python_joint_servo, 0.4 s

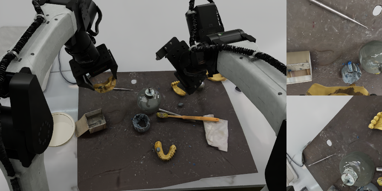R joints 14 97 77 -40 -16 61, 397 -73 143, 39 38 -84, -56 -62 -55, 91. L joints -10 117 106 -80 15 -32, 376 111 128, -6 -26 -96, 39 -89 21, 64. Camera -16 7 702, 51 -1 -86, -1 -100 0
right.servo_j([0.247, 1.702, 1.342, -0.699, -0.280, 1.061])
right.gripper.move(0.091)
left.servo_j([-0.171, 2.041, 1.852, -1.395, 0.267, -0.563])
left.gripper.move(0.064)

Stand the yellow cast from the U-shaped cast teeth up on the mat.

right.servo_j([0.275, 2.010, 1.733, -1.115, -0.041, 1.227])
right.gripper.move(0.092)
left.servo_j([-0.256, 2.061, 1.815, -1.229, -0.084, -0.401])
left.gripper.move(0.059)
